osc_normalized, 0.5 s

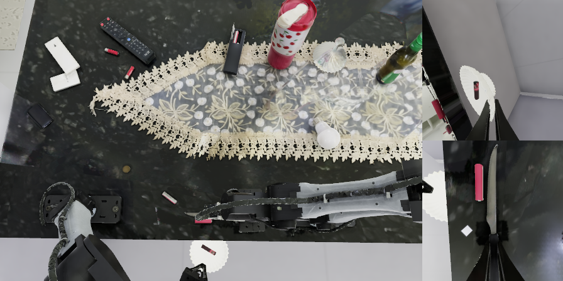R -4 -100 15, 0 31 -95, 100 6 2, 12. L -148 -7 -43, 55 -32 -77, -72 30 -63, 10. Camera -73 -24 886, 29 0 -96, 1 -100 1

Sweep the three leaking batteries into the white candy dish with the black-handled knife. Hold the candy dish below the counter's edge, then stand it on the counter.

[0.000, -0.001, 0.000, 0.000, 0.000, 0.000, 1.00, -0.005, -0.006, -0.001, -0.001, 0.004, -0.007, 1.00]
